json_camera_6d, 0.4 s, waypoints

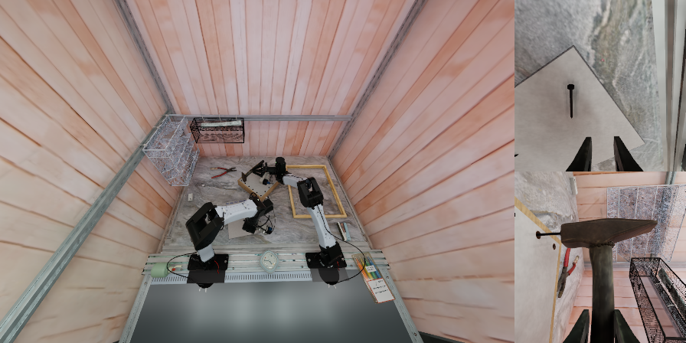R -21 -4 979, -100 1 4, -3 -66 -75, 21. L -47 320 810, -19 68 71, -31 65 -70, 19. Camera 878, 1 -63 -77
{"right": {"position": [-0.021, -0.004, 0.979], "rotation": [-0.020, 0.752, -0.659, -0.031, -0.660, -0.751], "gripper": 0.021}, "left": {"position": [-0.047, 0.320, 0.810], "rotation": [0.932, 0.354, -0.083, -0.308, 0.646, -0.699], "gripper": 0.019}}

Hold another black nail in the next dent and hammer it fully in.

{"right": {"position": [-0.020, -0.009, 0.970], "rotation": [-0.044, 0.700, -0.712, -0.075, -0.713, -0.697], "gripper": 0.000}, "left": {"position": [-0.022, 0.305, 0.821], "rotation": [0.942, 0.312, -0.121, -0.319, 0.728, -0.607], "gripper": 0.020}}
